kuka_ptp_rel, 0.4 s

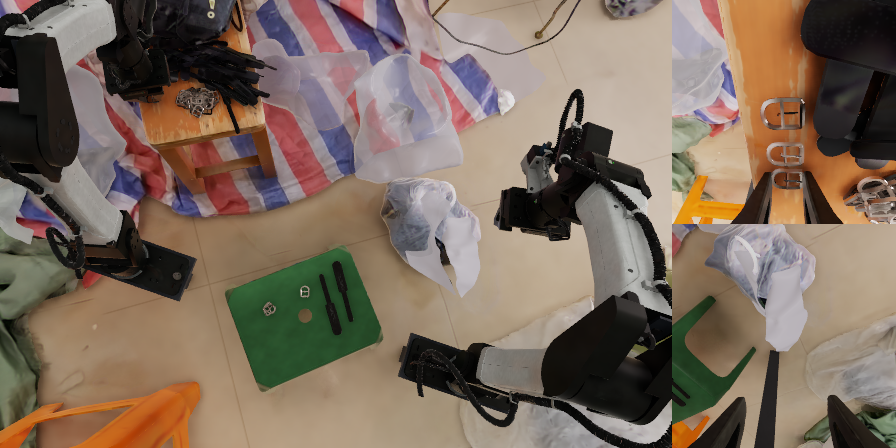R joints 0 94 65 -62 0 -10, 278 -309 462, -1 0 -100, 18 -98 0, 58. L joints 16 104 64 -50 0 -16, 295 394 406, -2 0 -100, 53 -85 -1, 22. Camera -4 4 1239, 22 -2 -98, 32 -94 9

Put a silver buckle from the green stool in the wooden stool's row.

R: GRIP(58.5)
L: PTP_REL {A1 0.19, A2 1.09, A3 1.49, A4 -0.40, A5 0.00, A6 0.19}
L: GRIP(0.0)
